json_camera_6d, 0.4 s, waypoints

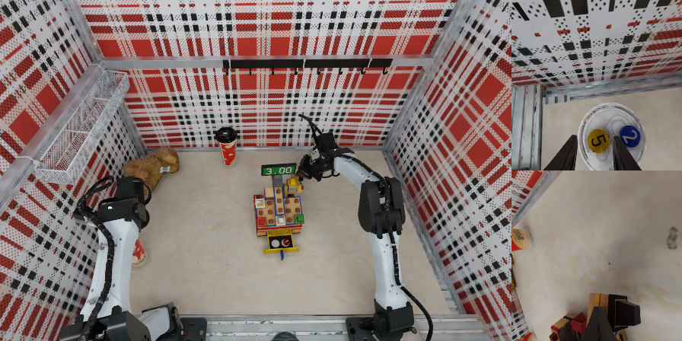R 174 10 1065, -52 24 82, 77 55 33, 0. L -407 183 729, -69 38 62, 15 -76 63, 32. Camera 899, -1 -64 -77
{"right": {"position": [0.174, 0.010, 1.065], "rotation": [0.376, -0.799, 0.470, 0.766, 0.553, 0.328], "gripper": 0.000}, "left": {"position": [-0.407, 0.183, 0.729], "rotation": [-0.713, -0.527, -0.463, 0.150, -0.759, 0.634], "gripper": 0.032}}

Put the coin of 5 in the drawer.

{"right": {"position": [0.174, 0.010, 1.064], "rotation": [0.375, -0.800, 0.469, 0.766, 0.552, 0.329], "gripper": 0.000}, "left": {"position": [-0.406, 0.189, 0.741], "rotation": [-0.717, -0.530, -0.453, 0.168, -0.761, 0.626], "gripper": 0.032}}
